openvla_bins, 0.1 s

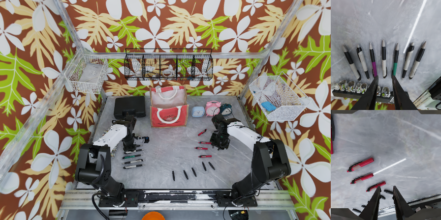R 312 231 884, 1 66 75, 88 36 -32, 27. L -204 235 883, 0 63 78, 19 76 -62, 25. Camera 901, 0 -62 -78

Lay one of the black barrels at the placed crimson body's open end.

116 141 118 128 107 102 82 128 128 128 128 128 128 67
